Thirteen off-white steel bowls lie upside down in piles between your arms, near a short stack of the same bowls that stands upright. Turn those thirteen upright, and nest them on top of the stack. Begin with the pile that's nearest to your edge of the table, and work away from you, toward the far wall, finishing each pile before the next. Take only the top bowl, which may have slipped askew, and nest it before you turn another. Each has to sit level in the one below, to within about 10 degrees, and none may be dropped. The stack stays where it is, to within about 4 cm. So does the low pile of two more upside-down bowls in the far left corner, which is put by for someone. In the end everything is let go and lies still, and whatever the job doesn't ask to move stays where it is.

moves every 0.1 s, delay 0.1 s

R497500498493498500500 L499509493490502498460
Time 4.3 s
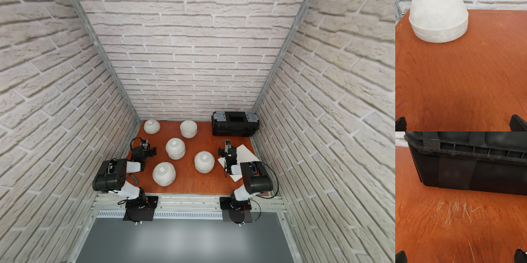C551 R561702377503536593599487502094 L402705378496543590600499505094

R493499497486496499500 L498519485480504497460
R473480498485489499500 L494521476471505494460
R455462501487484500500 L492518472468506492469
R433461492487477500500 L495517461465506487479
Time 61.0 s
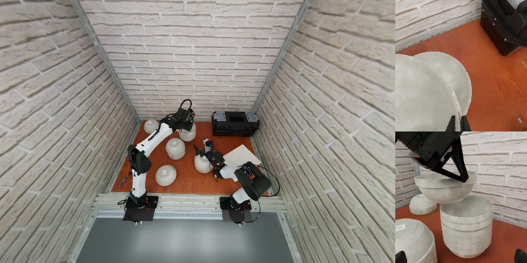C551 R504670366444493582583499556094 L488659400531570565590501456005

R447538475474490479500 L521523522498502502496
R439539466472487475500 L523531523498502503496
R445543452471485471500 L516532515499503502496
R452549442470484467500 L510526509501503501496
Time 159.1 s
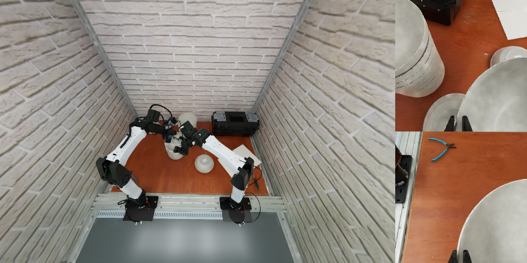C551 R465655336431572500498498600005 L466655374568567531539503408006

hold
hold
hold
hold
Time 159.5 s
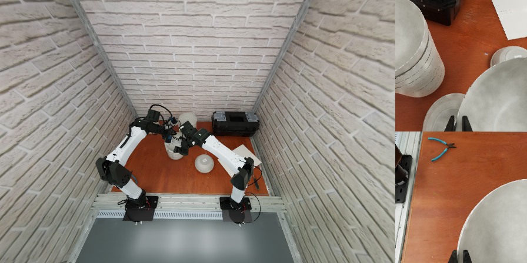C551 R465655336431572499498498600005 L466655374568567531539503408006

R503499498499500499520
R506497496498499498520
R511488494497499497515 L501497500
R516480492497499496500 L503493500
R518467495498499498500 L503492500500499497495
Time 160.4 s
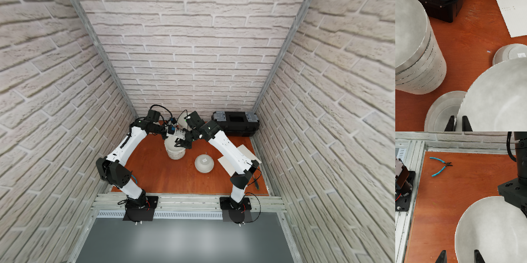C551 R471635340422563504502495600023 L464654376564568535545503411006

R517477566497514532500 L478457536503453491495
R525476571501513534500 L476466531502447490495
R531476571504511534500 L476469525503445489495
R541482561506508531500 L482476520503446489495
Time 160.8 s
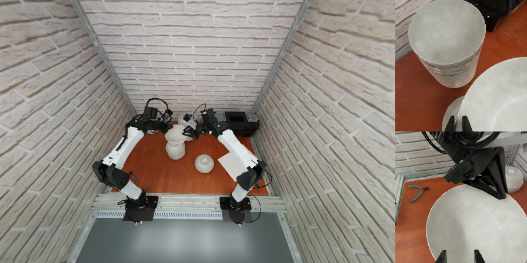C551 R482634364410539520522502598023 L458646384545565561579503439006

R549483554509505529500 L483480519503446490495
R558487542511503525500 L493481529503451491495
R564490533514502522500 L502480538504456492495
R566499521513502517500 L512483552504472493495
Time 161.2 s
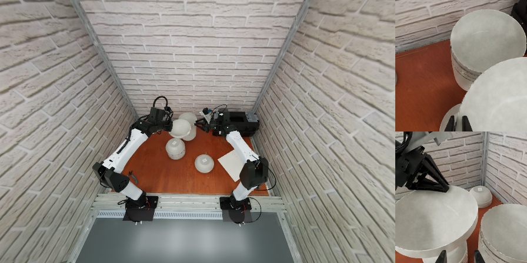C551 R503636382406514532532504595023 L458641390518563576597500477006

R566506513513502513500 L515492556502486495495
R553515512508502508500 L509499549501493497495
R541523514503503505500 L505499541502495497495
R521519512500502503500 L499498524502495497495
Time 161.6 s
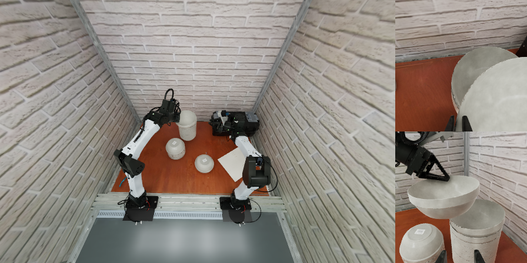C551 R524639388408500538538497592023 L464641406512561578599498486006

R507520508496500502500 L498494513502496497495
R500514505495500501500 L498493506502497497495
R500511505495501501500 L499492506502497497495
R500512506495502501500 L499494506502497497495
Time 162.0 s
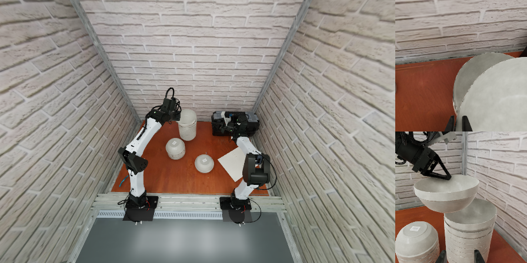C551 R526641388407499537537496593023 L463641408512561578599498487006

R500512506495502501500 L499494506502497497495
R501513506495502500500 L499496506502497497495
R500511505495501500500 L499498505501498498495
R500508503496501500500 L499499504
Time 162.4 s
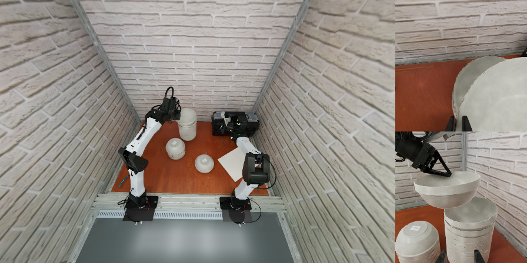C551 R526643389407500537537499593023 L463640408512560579599496488006

R500504502 L500499503
R500502501 L500498501
hold
hold
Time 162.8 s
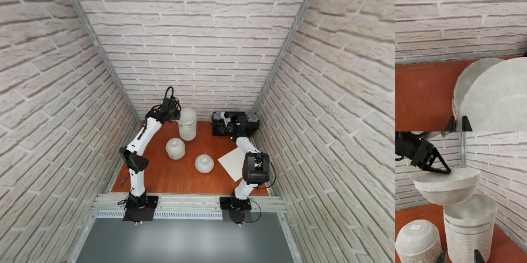C551 R526644390408500538538501592023 L463640409511560579599495489006

hold
hold
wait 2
R506520500483503501500 L503502516503502499495
R512541501466507503500 L506504531506504499495
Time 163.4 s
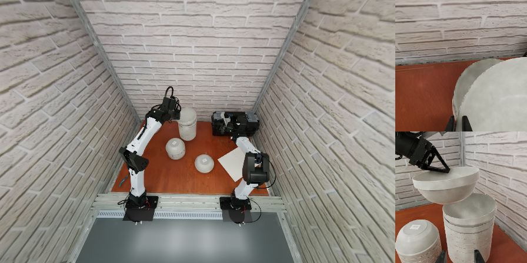C551 R526645390408501539539504592023 L463640410511560579599495489006

R520563495450512504500 L506512544507504499495
R525573489441514505500 L505520547507504499495
R528575477437516505500 L504523531504504499495
R527571468437517506500 L503521514503504499495
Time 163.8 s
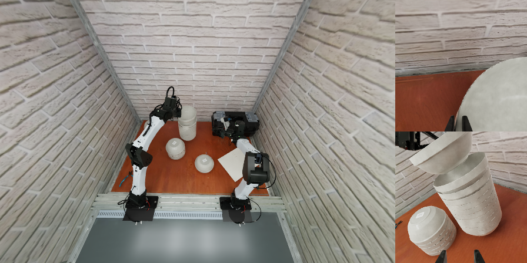C551 R532667388413521544548551572023 L463647423511556582599496489006

R522567456437516506500 L504522502500505500495
R519561448438516506500 L504524495498505501495
R514551445443515505500 L501517492497504501495
R510544443447514505500 L498516492496503502495
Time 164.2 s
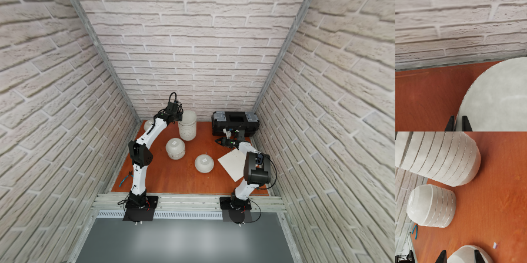C551 R538690374418543537552583518023 L464659424513560579599496487006

R504532452458512504500 L496516492495502503495
R501523462467510504500 L496518491494502503495
R497513475479507503500 L496518491494502503495
R494506485488504502500 L496518491494502503495
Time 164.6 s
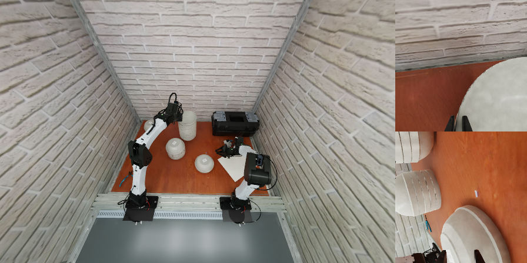C551 R538702361420554526550584478023 L464659424513560579599497486006

R495499493495502502500 L496518491494502503495
R497494498 L496518491494502503495
R498491501 L496518491493502503495
R499491501 L496518491493501503495
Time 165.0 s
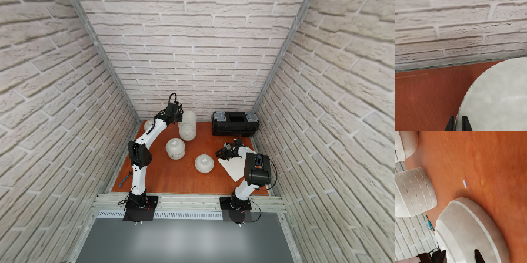C551 R538704359420555524549583472023 L464659424513559579599497486006

R499491501 L496517491493501503495
R499491501 L496517491493501503495
R499492501 L497517492493501503495
R499494501 L497516492493501503495
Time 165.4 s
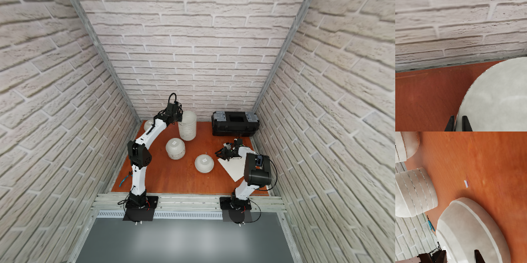C551 R538703359420555525549583473023 L464659424514559579599496485006

R499496500 L497516492494500503495
R499498500 L497514493494500503495
R499498500 L497514494494500503495
R499498500 L498514494494500503495
